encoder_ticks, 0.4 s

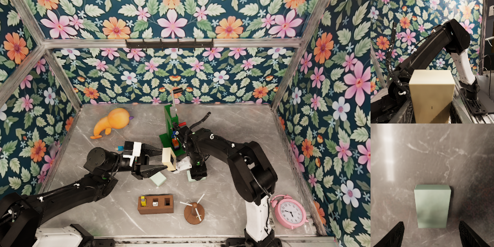R joints 35 112 79 -57 1 -65, 292 -104 53, 0 -1 -100, 98 18 0, 70. L joints -33 75 32 64 58 -10, 198 9 320, -3 -98 18, -99 0 -13, 46. Camera -125 -60 885, 64 0 -77, -1 -100 -1
2449,3318,2945,1396,2059,1310,70,1677,2905,2407,2777,2703,1932,46

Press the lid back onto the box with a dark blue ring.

2447,3345,2895,1477,2059,1308,70,1677,2905,2407,2777,2703,1932,43
